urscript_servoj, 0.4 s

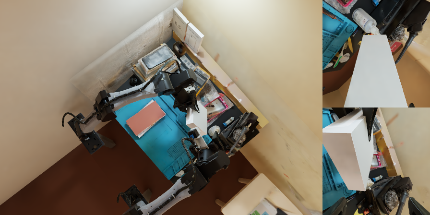R joints -3 90 87 -44 -31 -72, 422 -166 285, 63 48 -62, 78 -31 55, 79. L joints -19 127 127 -58 44 -82, 461 -49 234, 14 -78 -60, 71 -35 61, 28. Camera 205 -138 1392, 13 16 -98, 78 -62 0
servoj([-0.0551, 1.5622, 1.5240, -0.7598, -0.5380, -1.2590]) # right
rq_move(39) # right
servoj([-0.3273, 2.2104, 2.2095, -1.0106, 0.7738, -1.4295]) # left
rq_move(179) # left

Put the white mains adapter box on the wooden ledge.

servoj([0.0596, 1.6620, 1.5386, -0.6465, -0.5498, -1.3215]) # right
rq_move(40) # right
servoj([-0.2012, 2.3429, 2.2094, -0.8077, 1.0387, -1.5531]) # left
rq_move(211) # left
